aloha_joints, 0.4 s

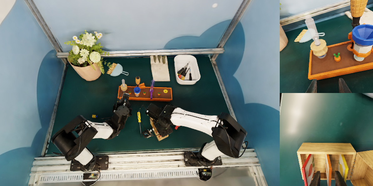R joints 53 92 56 -52 -1 -61, 160 -91 55, 0 1 -100, 92 40 1, 23. L joints -43 94 24 46 -34 -1, 336 119 101, 94 -11 -33, -19 -96 -21, 30. Camera -88 44 935, 49 -2 -87, -3 -100 1
[-0.747, 1.644, 0.425, 0.810, -0.593, -0.022, 0.33, 0.931, 1.610, 0.976, -0.910, -0.015, -1.061, 0.25]

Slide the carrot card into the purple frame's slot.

[-0.747, 1.644, 0.425, 0.810, -0.593, -0.022, 0.34, 0.930, 1.624, 0.965, -0.898, -0.013, -1.060, 0.26]
